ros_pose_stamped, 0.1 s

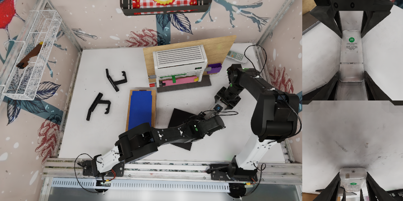R 329 -292 16, -15 13 -98, -68 -74 0, 54. L 248 -219 20, 51 -46 -72, -66 -75 0, 54. Camera 0 5 853, 39 8 -92, 3 -100 -8
right_pose: {position: {x: 0.3293, y: -0.2923, z: 0.0160}, orientation: {x: -0.927, y: 0.361, z: 0.093, w: 0.036}}
right_gripper: {position: 0.0542}
left_pose: {position: {x: 0.2477, y: -0.2194, z: 0.0205}, orientation: {x: 0.868, y: -0.330, z: 0.347, w: 0.133}}
left_gripper: {position: 0.0538}

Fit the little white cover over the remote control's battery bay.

right_pose: {position: {x: 0.3121, y: -0.2812, z: 0.0147}, orientation: {x: -0.921, y: 0.363, z: 0.132, w: 0.042}}
right_gripper: {position: 0.0432}
left_pose: {position: {x: 0.2634, y: -0.2299, z: 0.0334}, orientation: {x: 0.860, y: -0.314, z: 0.371, w: 0.156}}
left_gripper: {position: 0.0494}
